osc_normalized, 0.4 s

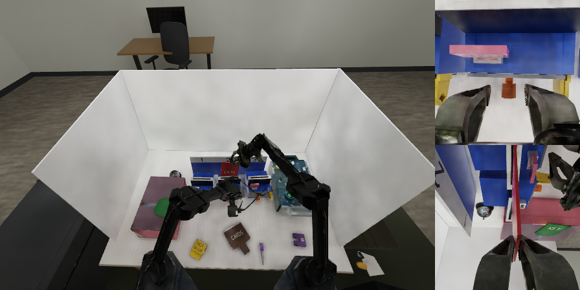R 469 6 259, -4 62 -78, -100 -7 0, 3. L 384 19 64, 33 11 -94, 9 -99 -8, 44. Camera -123 36 1010, 69 4 -72, 3 -100 -3

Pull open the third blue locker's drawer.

[0.003, -0.002, -0.002, 0.000, 0.000, 0.000, 1.00, 0.004, -0.002, 0.008, 0.000, 0.000, 0.000, -0.33]
